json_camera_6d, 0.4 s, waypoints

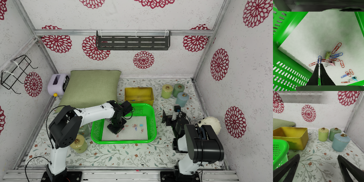R 217 127 887, -8 -62 78, 100 -6 5, 93. L -115 250 884, -3 67 74, 64 -56 53, 6. Camera 861, 1 -67 -75
{"right": {"position": [0.217, 0.127, 0.887], "rotation": [-0.009, -0.783, -0.622, 0.997, -0.055, 0.055], "gripper": 0.093}, "left": {"position": [-0.115, 0.250, 0.884], "rotation": [-0.770, -0.483, 0.416, 0.637, -0.558, 0.532], "gripper": 0.006}}

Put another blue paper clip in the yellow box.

{"right": {"position": [0.217, 0.127, 0.887], "rotation": [-0.009, -0.783, -0.622, 0.997, -0.055, 0.055], "gripper": 0.093}, "left": {"position": [-0.108, 0.188, 0.826], "rotation": [-0.770, -0.478, 0.423, 0.638, -0.579, 0.508], "gripper": 0.000}}
